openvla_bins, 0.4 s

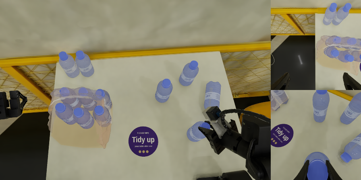R 237 125 677, -45 -23 86, 77 -58 25, 30. L -354 31 543, -2 -10 99, 100 -7 1, 93. Camera 821, 0 -39 -92

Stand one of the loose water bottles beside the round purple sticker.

124 113 104 140 123 127 0 128 128 128 128 128 128 255
